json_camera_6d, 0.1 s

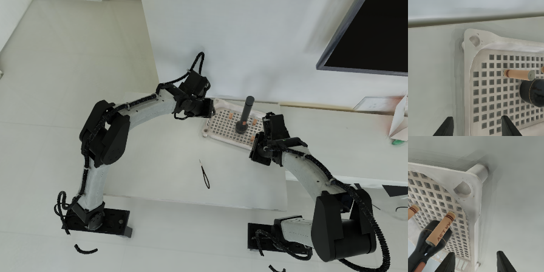R 186 46 897, -18 5 98, -31 95 -10, 41. L 15 -93 957, 47 13 88, 87 8 -48, 47. Camera 875, 2 -46 -89
{"right": {"position": [0.186, 0.046, 0.897], "rotation": [0.935, 0.320, 0.152, -0.307, 0.946, -0.101], "gripper": 0.041}, "left": {"position": [0.015, -0.093, 0.957], "rotation": [0.136, -0.988, 0.074, 0.875, 0.085, -0.478], "gripper": 0.047}}

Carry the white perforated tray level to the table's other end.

{"right": {"position": [0.186, 0.045, 0.906], "rotation": [0.939, 0.312, 0.145, -0.302, 0.949, -0.088], "gripper": 0.041}, "left": {"position": [0.015, -0.087, 0.967], "rotation": [0.135, -0.988, 0.071, 0.881, 0.087, -0.464], "gripper": 0.046}}
